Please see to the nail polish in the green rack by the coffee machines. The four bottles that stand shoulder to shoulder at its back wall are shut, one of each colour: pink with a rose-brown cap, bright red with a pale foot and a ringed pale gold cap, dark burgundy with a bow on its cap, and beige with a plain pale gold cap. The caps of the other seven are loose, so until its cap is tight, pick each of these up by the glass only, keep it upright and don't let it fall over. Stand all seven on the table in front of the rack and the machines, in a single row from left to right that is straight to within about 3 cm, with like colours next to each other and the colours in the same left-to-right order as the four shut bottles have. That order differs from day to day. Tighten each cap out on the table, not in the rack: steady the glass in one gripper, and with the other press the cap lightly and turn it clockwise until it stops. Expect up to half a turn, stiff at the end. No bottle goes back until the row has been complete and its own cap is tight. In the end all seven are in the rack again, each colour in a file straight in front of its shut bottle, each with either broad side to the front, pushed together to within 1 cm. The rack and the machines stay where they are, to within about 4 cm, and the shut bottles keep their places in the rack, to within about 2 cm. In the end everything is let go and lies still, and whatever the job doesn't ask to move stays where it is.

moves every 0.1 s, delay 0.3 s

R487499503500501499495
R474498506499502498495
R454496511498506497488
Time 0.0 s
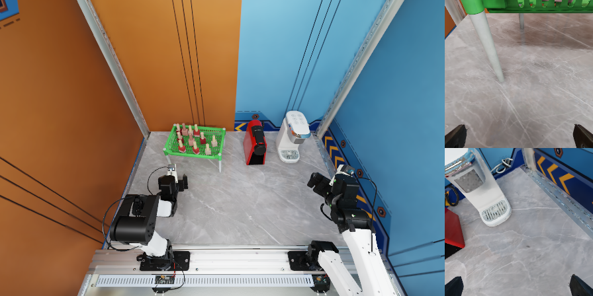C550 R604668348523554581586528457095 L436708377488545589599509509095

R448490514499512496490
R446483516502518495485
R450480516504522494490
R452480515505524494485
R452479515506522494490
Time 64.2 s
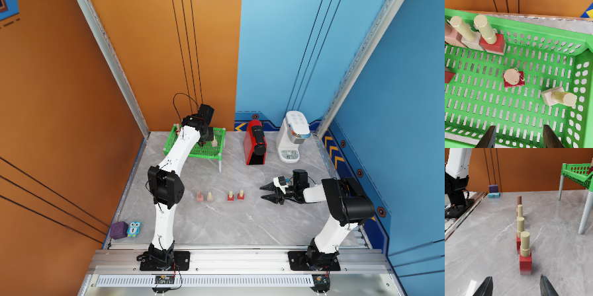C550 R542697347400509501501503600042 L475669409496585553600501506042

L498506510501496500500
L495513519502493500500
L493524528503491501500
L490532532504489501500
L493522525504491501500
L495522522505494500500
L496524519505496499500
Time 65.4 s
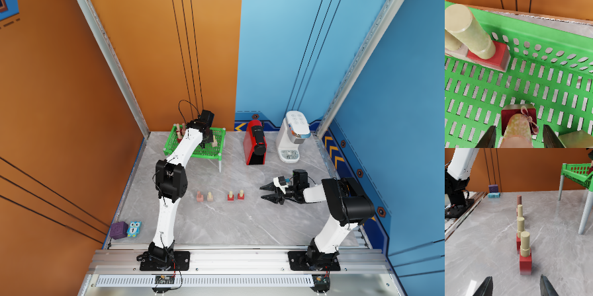C550 R542697347400509501501503600042 L472685419491584553599502514042

L498507504
L498505503
L498506502
L498506502
L498505501
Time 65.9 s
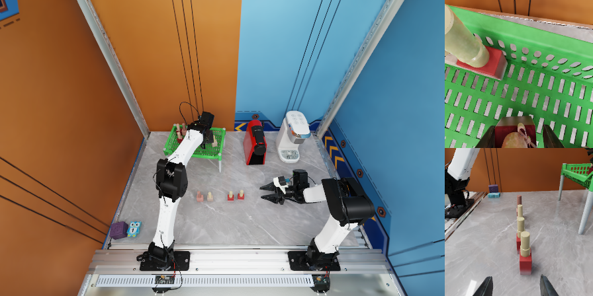C550 R542697347400509501501503600042 L472688422491583555599501515042

L498503501
L499502500
hold
hold
hold
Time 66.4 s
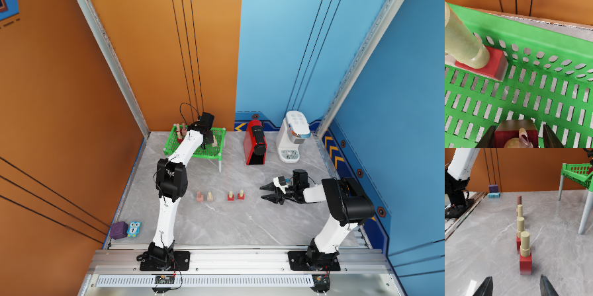C550 R542697347400509501501503600042 L472689422490583555599501516042

hold
hold
L500500500500500500460
L500500500500500500460
L500500499500500500469
L500500499500500500469
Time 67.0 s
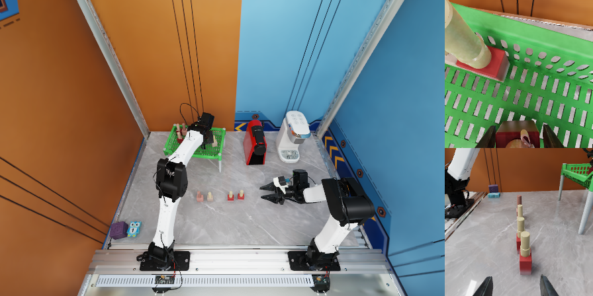C550 R542697347400509501501503600042 L472690423490583556599501517037

L500500499500500500469
L500489494
L499478488
L498464480
L497450472
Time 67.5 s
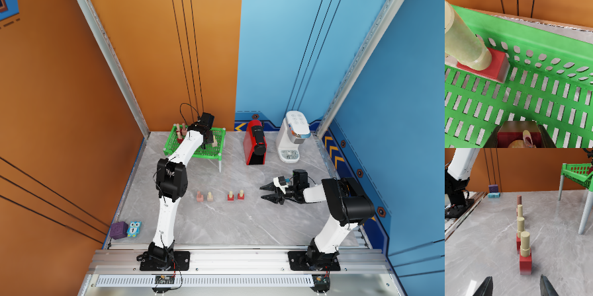C550 R542697347400509501501503600042 L472690423489582556599501517032

L495447461501502500490
L495445456504504499490
L494451454505505498490
L495461457505506498490
L497471460506508498490
L498478460505509498490
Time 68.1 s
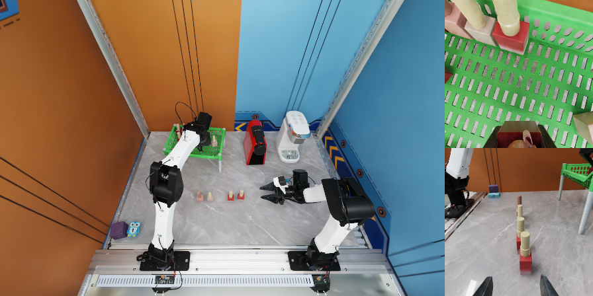C550 R542697347400509501501503600042 L468684413488585551598504517032

L501478473506508498490
L503476475508507497490
L502479472508507497490
L500484462506508497490
L503481473507507497490
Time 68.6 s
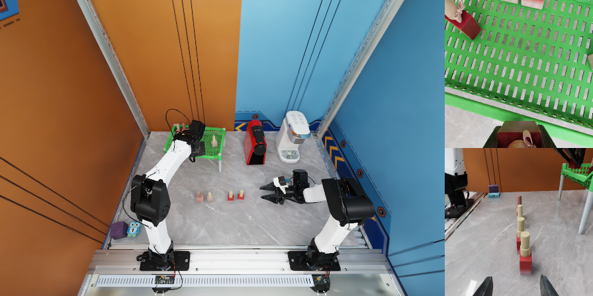C550 R542697347400509501501503600042 L463679394490586551599504512032

L504483474508507497490
L504488472507507497490
L502495463505507497490
L504490474506506497490
L504490476507506497490
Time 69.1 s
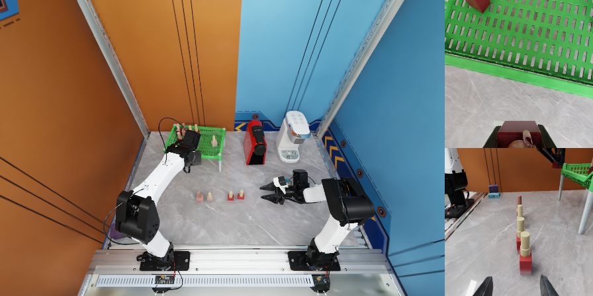C550 R542697347400509501501503600042 L460680380493585552600504509032

L504495474507506497490
L502501465506506498490
L503496475506505498490
L504497479506504497490
L503503478506504497490
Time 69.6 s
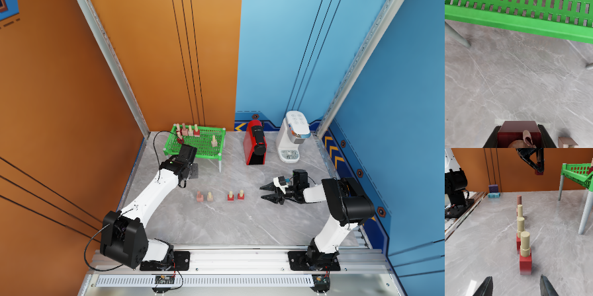C550 R542697347400509501501503600042 L458685366495585552600503505032

L501511470505504498490
L501517476505504498490
L503521487506503497490
L504522496506502497490
L506524502507501497490
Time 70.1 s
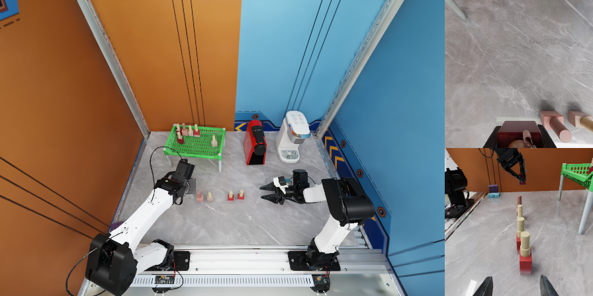C550 R542697347400509501501503600042 L456692352497585552600503501032

L508522508508501496490
L509519511509501496490
L508517513508501497490
L509512514508501497490
L509507514508501497490
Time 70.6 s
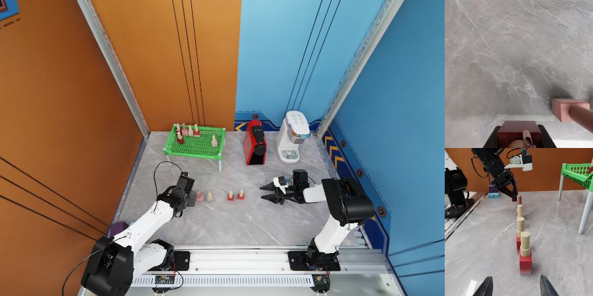C550 R542697347400509501501503600042 L455708346497586551600504500032

L508504513508501497490
L507501512508501497490
L507499511507501497490
L506498510506501498490
L506499509505501498490
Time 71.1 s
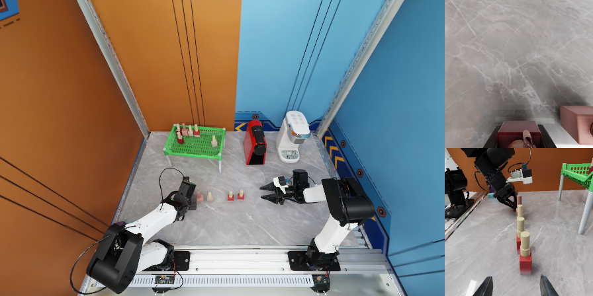C550 R542697347400509501501503600042 L455717347498585552600503500032

L506500508505501498490
L505501507504501499490
L504502504503501499490
L504501501
L503502498
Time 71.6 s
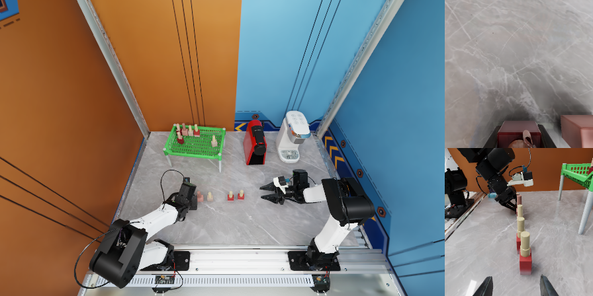C550 R542697347400509501501503600042 L456719349499583556600502500032

L503502497
L503502497
L503502496
L503502496
L503502497
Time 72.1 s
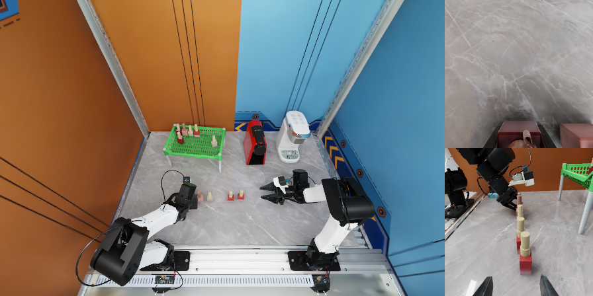C550 R542697347400509501501503600042 L456719351499581558600501501032

L502502497
L502502497
L501502497
L501502497
L501502497
L501502497
L501502498498501500514
L501502498498501500509
L500501498498501500508
L499496504
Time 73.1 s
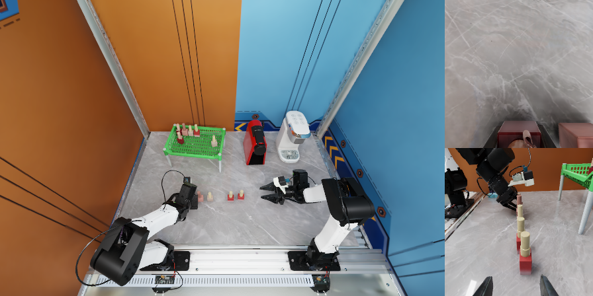C550 R542697347400509501501503600042 L457719350499581558600502500032

L499495506503499501500
L499495506503499501500
L499495506503499500500
L499483506
L499472505
L500453506
L502438507503499500500
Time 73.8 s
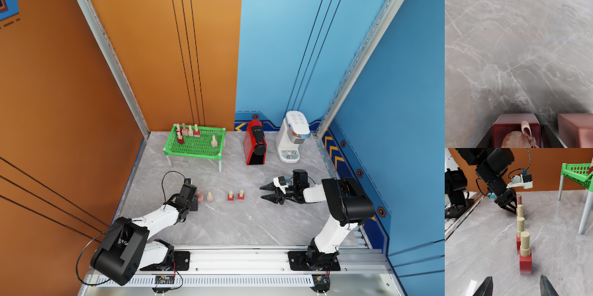C550 R542697347400509501501503600042 L457721348500584555600501498041

L500434506502500500500
L496437503
L489443511497504503500
L485446521495507503500
L482448534495511503500
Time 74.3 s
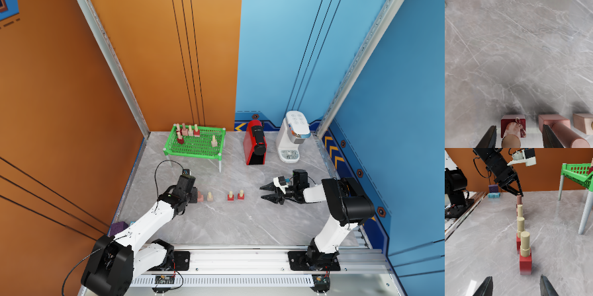C550 R542697347400509501501503600042 L459704351502581559600499498041

L484452539495515503500
L485457544496517502505
L486460548497518501505
L485469553497518501500
L484476557498518501500
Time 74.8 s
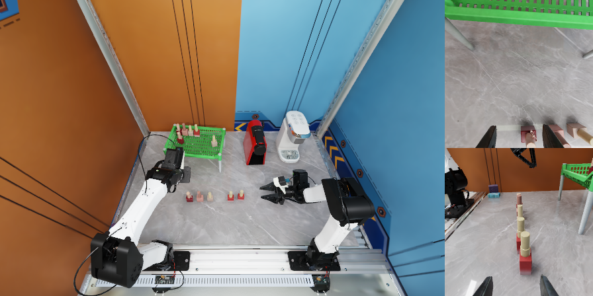C550 R542697347400509501501503600042 L453681363503583556600500494041

L483487559498517501500
L482494560498515500500
L482498561499514500500
L481499561499513500500
L485499549500511500500
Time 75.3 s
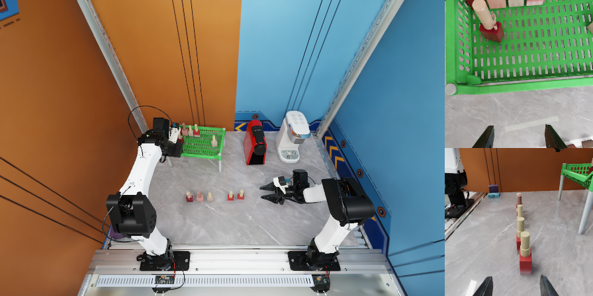C550 R542697347400509501501503600042 L445669387511585551598501478045

L488500537500509500500
L494500516499507499500
L497498505499505499500
L499499499499503499500
L498498500
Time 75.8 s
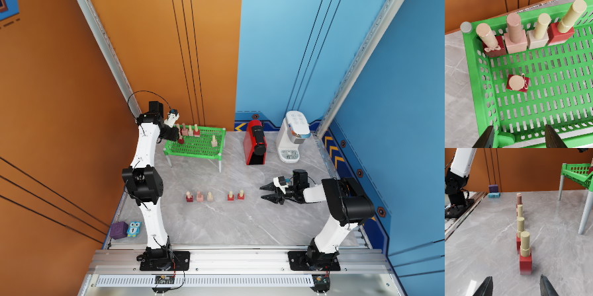C550 R542697347400509501501503600042 L437670412517586548594501466045

L498498503
L498498504
L498498504
L498499504
L498499503
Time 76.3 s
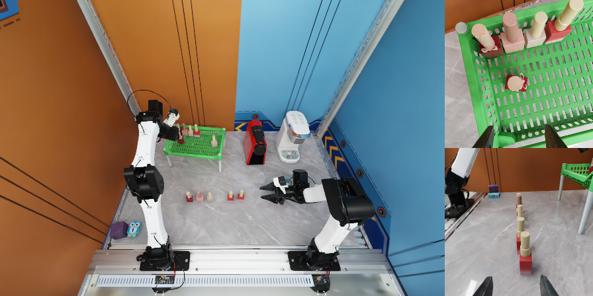C550 R542697347400509501501503600042 L437670412519587545593499463045

L499499503
hold
hold
hold
hold
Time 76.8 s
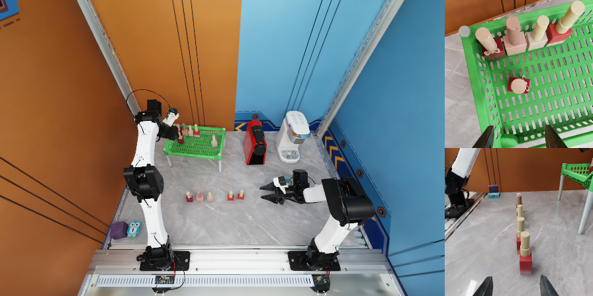C550 R542697347400509501501503600042 L437670413519587546593499463045

L503507507501501500500
L507515514
L510526520500502500500
L512535523500503500500
L512539521
L513539518
L511532514
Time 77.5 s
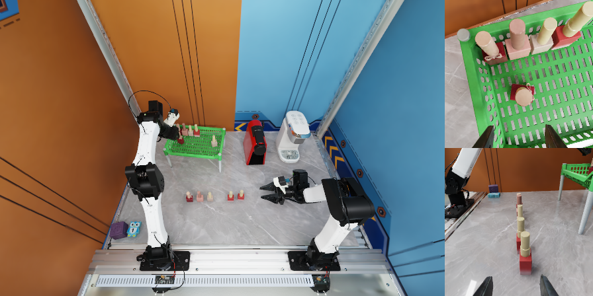C550 R542697347400509501501503600042 L437674416519587546593499462045

L509524513
L506512510
L504507506
L503506503
L504506501
